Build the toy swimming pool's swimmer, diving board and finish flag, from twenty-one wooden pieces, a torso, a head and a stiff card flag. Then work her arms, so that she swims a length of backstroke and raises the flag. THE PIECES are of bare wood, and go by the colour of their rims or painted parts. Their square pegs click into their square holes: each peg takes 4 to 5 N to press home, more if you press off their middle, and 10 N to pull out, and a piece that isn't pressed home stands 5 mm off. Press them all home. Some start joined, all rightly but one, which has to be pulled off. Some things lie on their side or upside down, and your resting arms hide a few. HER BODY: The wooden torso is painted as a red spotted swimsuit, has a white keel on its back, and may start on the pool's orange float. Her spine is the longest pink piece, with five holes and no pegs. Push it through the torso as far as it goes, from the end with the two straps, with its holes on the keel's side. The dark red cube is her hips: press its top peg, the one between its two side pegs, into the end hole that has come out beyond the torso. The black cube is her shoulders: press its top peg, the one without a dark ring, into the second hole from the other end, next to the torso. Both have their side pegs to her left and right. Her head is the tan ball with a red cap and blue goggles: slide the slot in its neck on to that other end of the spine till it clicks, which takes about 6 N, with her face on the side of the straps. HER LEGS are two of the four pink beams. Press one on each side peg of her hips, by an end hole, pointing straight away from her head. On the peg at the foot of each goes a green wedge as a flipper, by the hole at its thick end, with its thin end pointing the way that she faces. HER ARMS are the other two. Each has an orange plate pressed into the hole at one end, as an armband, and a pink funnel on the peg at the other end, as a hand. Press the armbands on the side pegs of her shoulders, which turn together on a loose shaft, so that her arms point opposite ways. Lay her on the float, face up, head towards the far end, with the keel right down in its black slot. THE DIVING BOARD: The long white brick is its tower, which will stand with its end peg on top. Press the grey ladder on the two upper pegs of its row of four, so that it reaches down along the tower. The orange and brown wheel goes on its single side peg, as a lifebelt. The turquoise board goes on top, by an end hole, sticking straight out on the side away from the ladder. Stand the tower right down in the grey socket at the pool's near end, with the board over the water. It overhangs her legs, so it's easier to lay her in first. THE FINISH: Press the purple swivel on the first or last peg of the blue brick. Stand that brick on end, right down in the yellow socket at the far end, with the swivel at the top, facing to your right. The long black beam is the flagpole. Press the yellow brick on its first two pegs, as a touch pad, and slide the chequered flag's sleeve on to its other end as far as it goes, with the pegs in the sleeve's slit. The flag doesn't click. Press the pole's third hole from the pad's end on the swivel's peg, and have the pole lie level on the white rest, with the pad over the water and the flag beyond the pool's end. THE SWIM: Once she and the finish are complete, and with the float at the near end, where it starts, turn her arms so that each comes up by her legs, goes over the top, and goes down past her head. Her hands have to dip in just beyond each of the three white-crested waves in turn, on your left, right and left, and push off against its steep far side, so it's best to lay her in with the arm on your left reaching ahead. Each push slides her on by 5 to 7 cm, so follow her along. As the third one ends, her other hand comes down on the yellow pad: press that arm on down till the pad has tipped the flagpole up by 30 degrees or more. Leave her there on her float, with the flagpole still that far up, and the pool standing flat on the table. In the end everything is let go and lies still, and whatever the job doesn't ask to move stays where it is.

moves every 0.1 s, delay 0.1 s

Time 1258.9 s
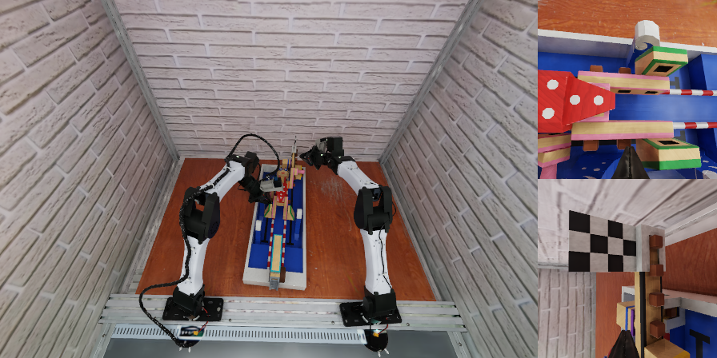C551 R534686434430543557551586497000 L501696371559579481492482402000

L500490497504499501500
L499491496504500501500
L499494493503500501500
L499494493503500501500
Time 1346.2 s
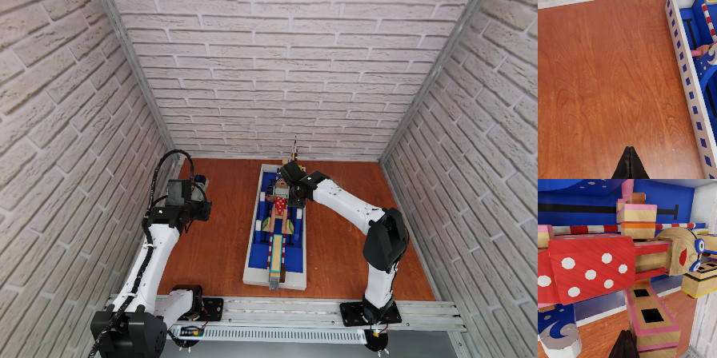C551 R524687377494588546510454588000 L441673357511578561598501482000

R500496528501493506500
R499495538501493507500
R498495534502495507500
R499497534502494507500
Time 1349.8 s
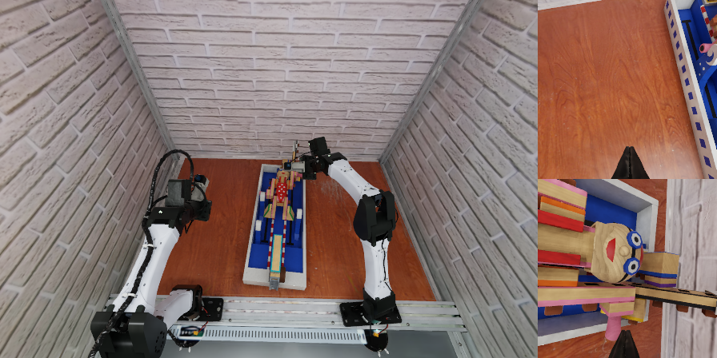C551 R531691412462579547499449586000 L441673357511578562598501482000

R501483498502499504500
R501483498502499504500
R501483498502499504500
R501483499503499504500
R501482499503499504500
R501483499503499504500
R502483499503499504500
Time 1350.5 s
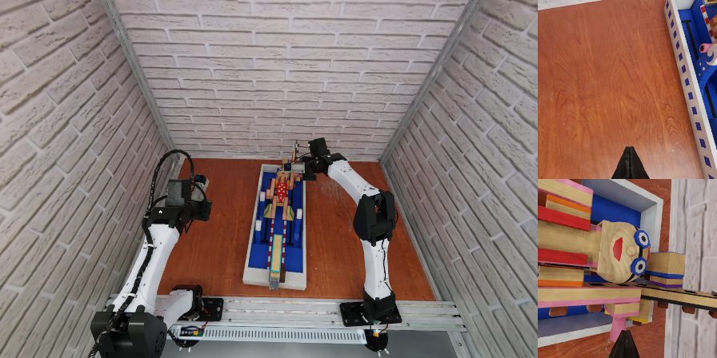C551 R531691412461579547499449586000 L441673357511578562598501482000

R502483499503499504500
R502483499503499504500
R502484499503500503500
R501485499503500503500
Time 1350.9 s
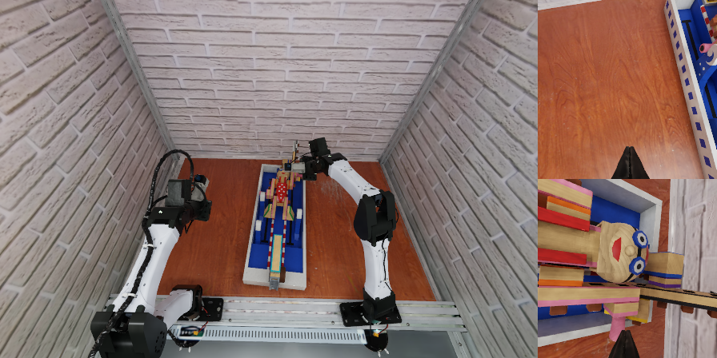C551 R531690412461579547499449586000 L441673357511578562598501482000

R502485499503500503500
R502485499503500503500
R501485499502500503500
R501486499502500503500
R502485499503500503500
R512483488500507506540 L500500500500500500540
R522481477498514509540 L500500500500500500540
R535477464495524513540 L500500500500500500540
R542470461496531516531 L500500500500500500531
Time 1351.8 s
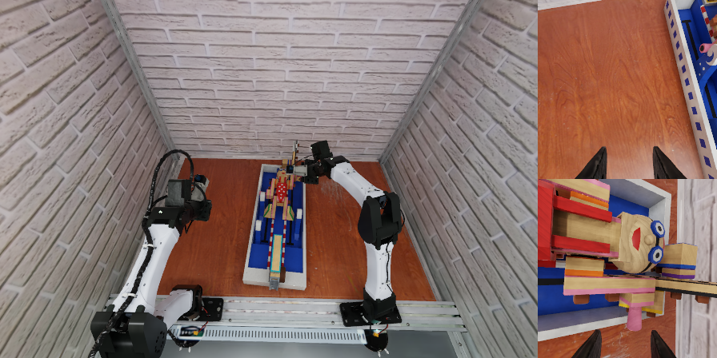C551 R536691403462581545508455589046 L441673357511578562598501482046

R546468461497536517524 L500500500499500500524
R546471461497538518509 L500500500500500500509
R546476461496539519500
R547481460495540519500
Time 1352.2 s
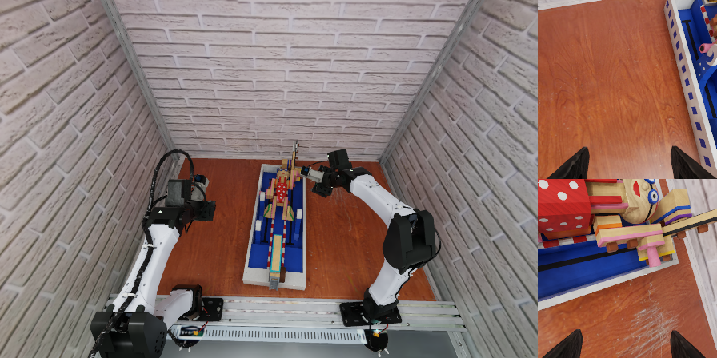C551 R550684387468579552543464583069 L441673357511578562598501482069

R548483459495540519500
R548484458495540519500
R547486456495539519500
R546490455494538519500
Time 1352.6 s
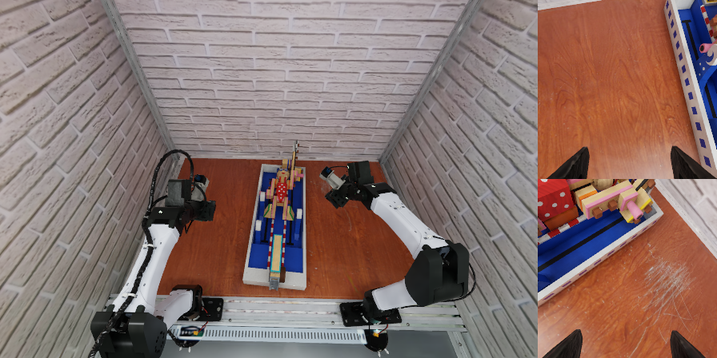C551 R564678373476577559576477561069 L441673357511578562598501482069

R540494459494533517500
R535497463494529515500
R527500470495524512500
R523502474496520510500
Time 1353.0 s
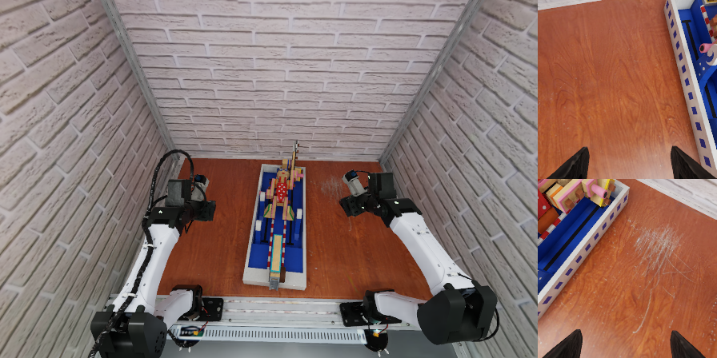C551 R575674362482576563592491537069 L441673357511578562598501482069

R518503479496516508500
R516503483497514507500
R513503486498511506500
R511504488498510505500
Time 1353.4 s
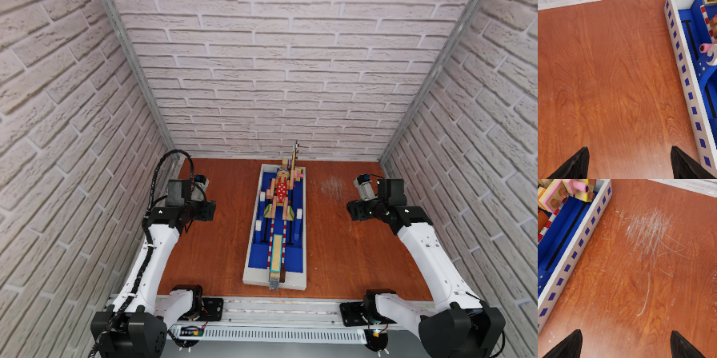C551 R579673356486576563597497525069 L441673357511578562598501482069

R509503490499508504500
R507503492499506503500
R506503493499506503500
R506503494500505503500
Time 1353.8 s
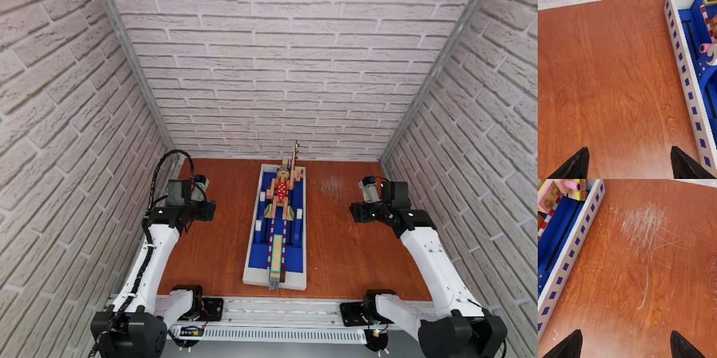C551 R581673354487577563598500520069 L441673357511578562598501482069

R505503495500504502500
R504503496500504502500
R502503498500503502500
R502503498500503502500
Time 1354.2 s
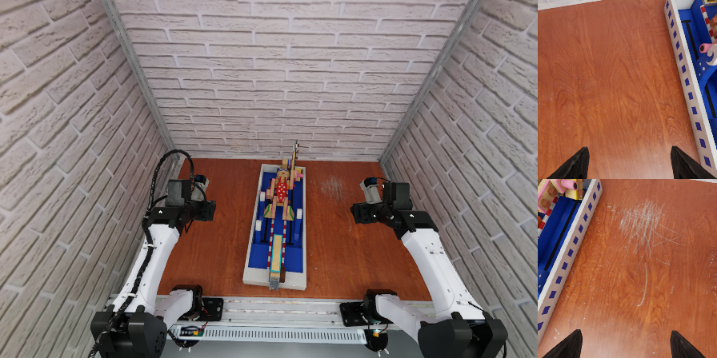C551 R581673353488577563598501518069 L441673357511578562598501482069

R502502498
R502502498
R502502498
R502502499
R502502499
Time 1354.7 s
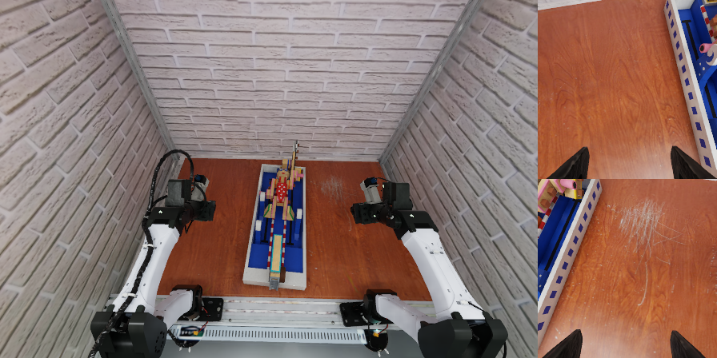C551 R581674353488577563598502518069 L441673357511578562598501482069

R502502499
R502501499
R502501500
R502501500
R502501500
R502501500
R502501500
R502501500
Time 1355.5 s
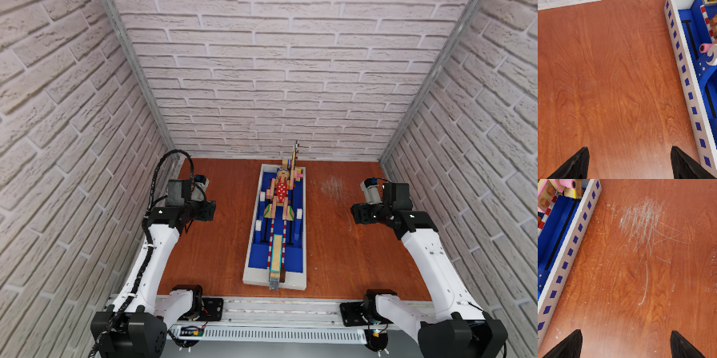C551 R581674353488577562599502517069 L441673357511578562598501482069

hold
R501498501
R500497502
R500498502
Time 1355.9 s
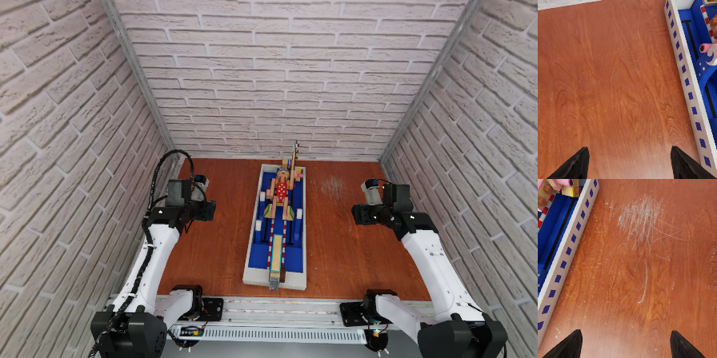C551 R582674352488577562599502516069 L441673357511578562598501482069

R499498502
R499498502
R499498502
R499498502
R499498502
R499498502
R499499502
hold
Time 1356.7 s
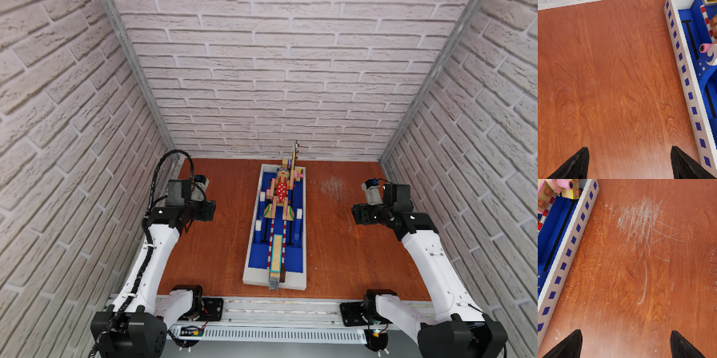C551 R582674353488577563599502515069 L441673357511578562598501482069

hold
hold
hold
hold
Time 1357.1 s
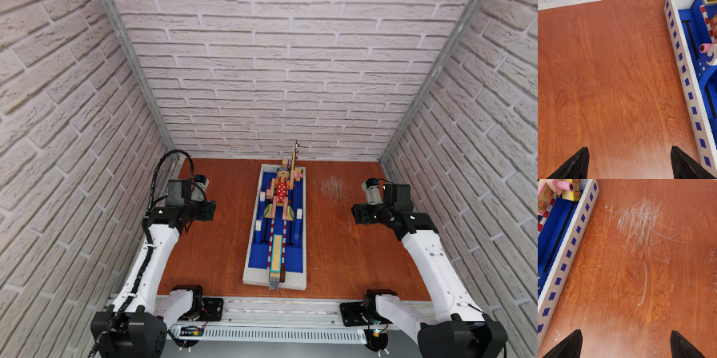C551 R582674353488576563599502515069 L441673357511578562598501482069

hold
hold
hold
hold
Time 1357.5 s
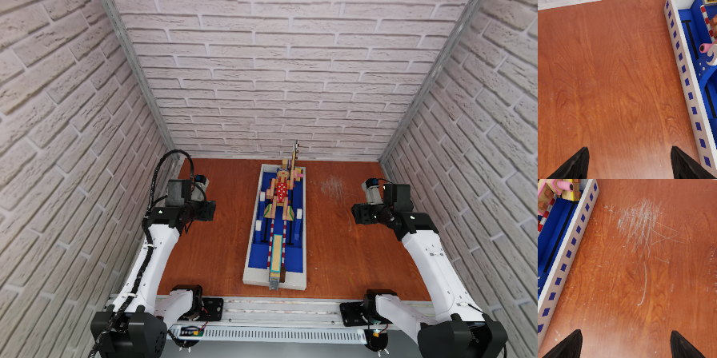C551 R582674353488576563599502515069 L441673357511578562598501482069

done
